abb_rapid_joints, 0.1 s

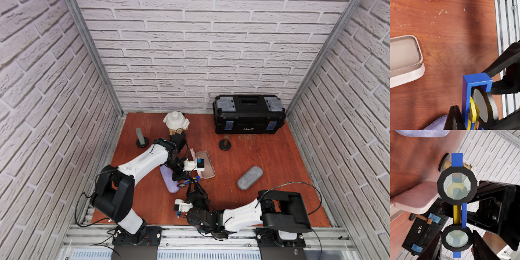R joints 86 107 45 40 71 -98, 188 66 142, 97 22 -13, 0 50 87, 37. L joints -28 92 65 -59 31 58, 216 90 121, -18 -49 -85, -98 1 20, 0. Camera -116 73 900, 62 -1 -78, 1 -100 2
T_ROB_R: MoveAbsJ [86.2,107.3,44.7,39.7,71.3,-97.6], vmax, fine, tool0;
T_ROB_R: g_MoveTo 37.4;
T_ROB_L: MoveAbsJ [-27.7,91.7,65.4,-59.0,31.1,58.2], vmax, fine, tool0;
T_ROB_L: g_MoveTo 0.0;

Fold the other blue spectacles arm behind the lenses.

T_ROB_R: MoveAbsJ [86.2,107.3,44.7,39.8,71.4,-97.6], vmax, fine, tool0;
T_ROB_R: g_MoveTo 23.3;
T_ROB_L: MoveAbsJ [-23.4,91.4,71.5,-68.8,32.5,63.7], vmax, fine, tool0;
